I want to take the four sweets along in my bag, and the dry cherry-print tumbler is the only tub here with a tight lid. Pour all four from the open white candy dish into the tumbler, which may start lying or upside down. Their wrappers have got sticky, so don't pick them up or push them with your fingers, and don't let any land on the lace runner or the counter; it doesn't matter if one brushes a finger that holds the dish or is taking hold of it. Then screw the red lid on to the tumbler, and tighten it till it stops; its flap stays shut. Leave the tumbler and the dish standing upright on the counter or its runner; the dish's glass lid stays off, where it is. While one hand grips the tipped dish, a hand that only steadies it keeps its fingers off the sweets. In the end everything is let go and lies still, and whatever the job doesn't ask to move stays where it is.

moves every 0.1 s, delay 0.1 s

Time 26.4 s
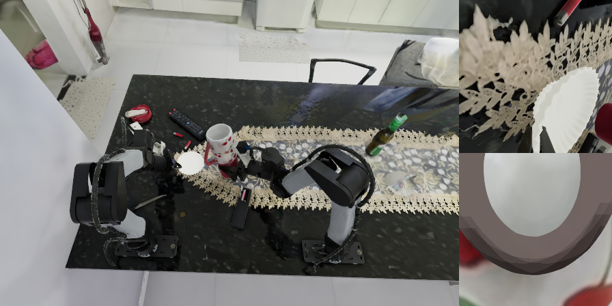C558 R497703373411519542544509589077 L456721371555576535569435531008

L499499502
L499499502
L499499502
L499499502
L499499502501500500520
L499499502501500500520
L499499502501500500516
hold
L499503498
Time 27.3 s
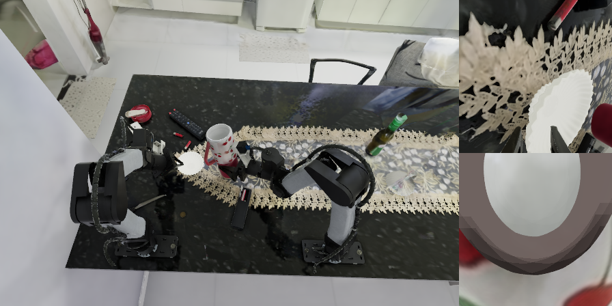C558 R497703373411519542544509589077 L457720372556575536569434530027

L499503498
R503500506503498497490 L494496495
R506500512505495493490 L489489492
R508499517507493490490 L482478489501501503500
R510498521508492488490 L479468487504503504500
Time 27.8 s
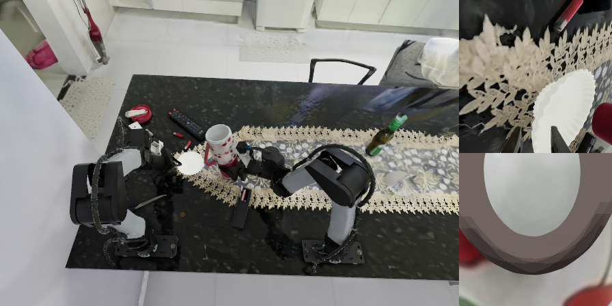C558 R497703374411520540542505591077 L454719371555575537569435532028

R510499518508491489490 L476466495507506505500
R508503512506490489490 L475471502508508507500
R507507507504489489490 L476477507508509507500
R508507507503489490490 L478483514508512508520
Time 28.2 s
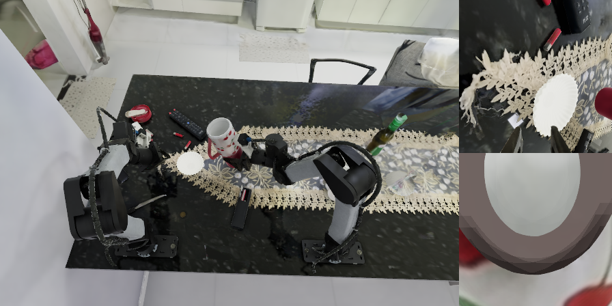C558 R500701381411524538537492592077 L444708374551574544573436524028

R509505509503488491490 L479489520508514508520
R509504509502489492490 L482493522507514507510
R509505510502488492490 L482495524508515508516
R509507509501487492490 L481495527509516509516
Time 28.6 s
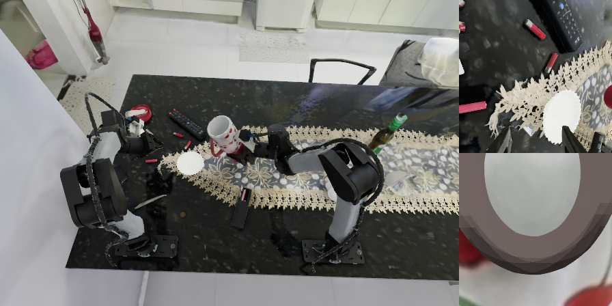C558 R503700386410528533529483594077 L436703383549574546580440510051

R508510506500488493490 L484497525508514508508
R510514506499487493490 L483499526508515508516
R510520506498486493490 L482501526509515508516
R510522504496487493490 L482501524508514507508
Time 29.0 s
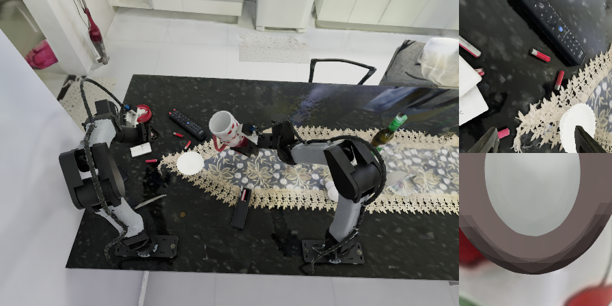C558 R505696391408528528520473594077 L430702393549573547585447494074

R511521505496486495490 L481503525508514508516
R511519504496485496490 L480503527509515508516
R509518503495486497490 L483504525508514508509
R507518497493489497490 L481506524508515508500
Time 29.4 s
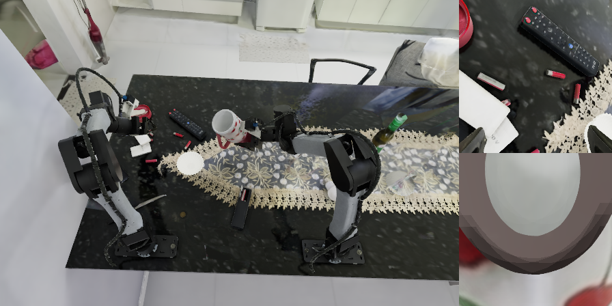C558 R508697397407530522511466593077 L422702404548573549587456479093

R505519490491491497490 L480507525508516508500
R503519486489493498490 L482506523507514507500
R503518488489494498490 L481509523507514508500
R502517489489495499490 L482510523507515508500
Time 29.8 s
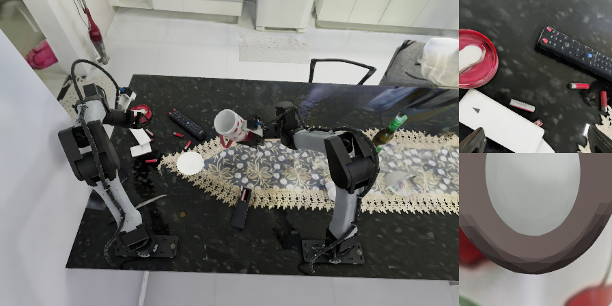C558 R509697398407531519507463593077 L414704414548572550587467464093

R502517489488495499490 L484509521507514507500
R502515490489496499490 L482511521506515507500
R502511493491498499490 L484511519505514507500
R503505496494499499490 L485510519506514507500
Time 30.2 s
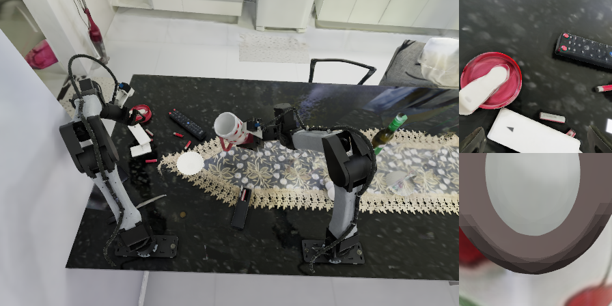C558 R509700396406532514503469595077 L407706423547572550585479451093

R502502498497500499490 L493510510503510504500
L495510506502509502500
L496509506501508502500
L495509507501508502500
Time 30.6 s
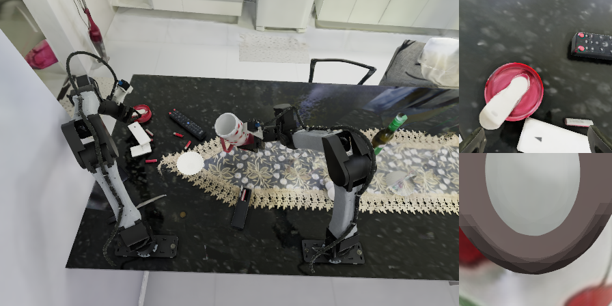C558 R509701395406533512502472596077 L402707429547572551581489442093

L496510505500507501500
L498510503500506500500
L499510502499505499500
L499510502499505499500
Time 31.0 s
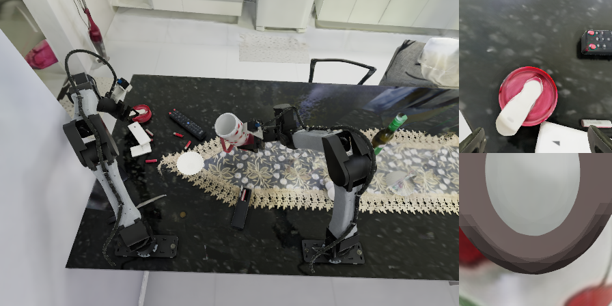C558 R509701395406533512502472596077 L399708432546573551578494437093

L499509502500505499500
L500510501499504499500
L502509499498503498500
L504508498498502498500
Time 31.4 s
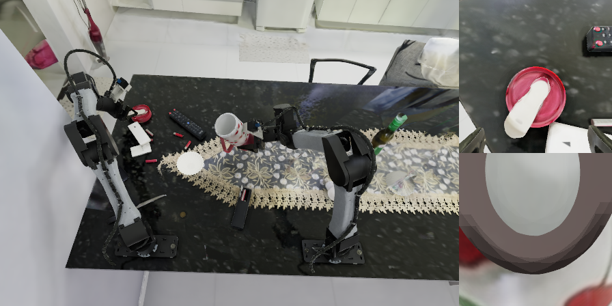C558 R509701395406533512502472596077 L397709434547573551576497435093

L505508497498502497500
L505508496498502497500
L505508496498502497500
L505508496497501497500
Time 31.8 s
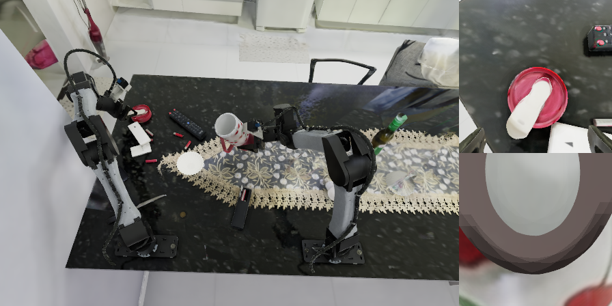C558 R509701395406533512502472596077 L397709435547573550575497434093

L504508497497501497500
L503507497498500498500
L502503499
hold
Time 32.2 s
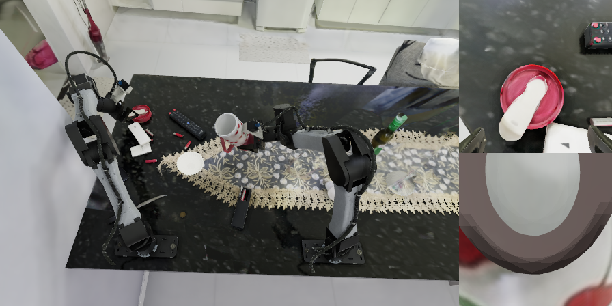C558 R509701395406533512502472596077 L398711434549573548575494434093

hold
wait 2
L500498500
L500497501
L500496501
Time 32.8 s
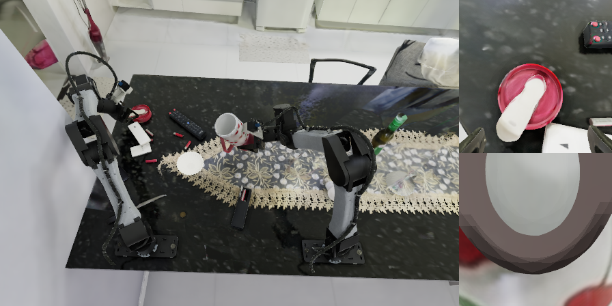C558 R509701395406533512502472596077 L398712433549573548575493434093

L500495501
L500496501
L500496500
L500496500
